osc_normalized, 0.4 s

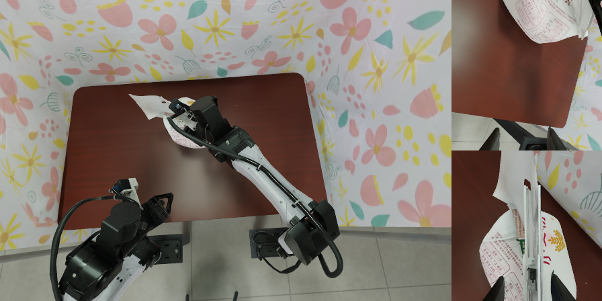R 388 56 236, 57 50 -65, 76 -61 20, 40. L 150 133 237, 59 -39 -71, 29 -71 64, 39. Camera 74 -37 909, 30 -1 -95, -6 -100 -1

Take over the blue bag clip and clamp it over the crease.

[-0.037, -0.028, 0.071, 0.006, -0.006, 0.000, 0.13, 0.000, 0.000, 0.000, 0.000, 0.000, 0.000, 0.12]
